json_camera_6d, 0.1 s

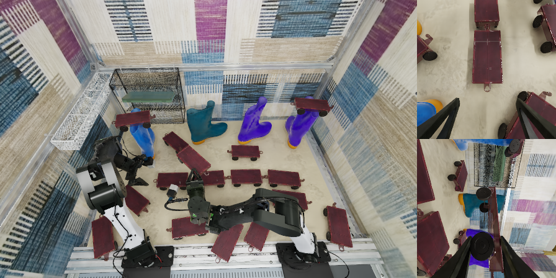R -59 148 791, -13 -76 64, -7 -64 -77, 45. L -284 167 879, 60 50 62, 2 77 -64, 92. Camera 879, -2 -63 -78
{"right": {"position": [-0.059, 0.148, 0.791], "rotation": [-0.990, 0.141, -0.031, -0.067, -0.638, -0.767], "gripper": 0.045}, "left": {"position": [-0.284, 0.167, 0.879], "rotation": [0.798, -0.395, -0.455, 0.017, 0.770, -0.638], "gripper": 0.092}}

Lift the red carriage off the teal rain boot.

{"right": {"position": [-0.041, 0.174, 0.791], "rotation": [-0.992, 0.111, -0.052, -0.030, -0.633, -0.774], "gripper": 0.027}, "left": {"position": [-0.284, 0.167, 0.879], "rotation": [0.798, -0.395, -0.455, 0.017, 0.770, -0.638], "gripper": 0.093}}
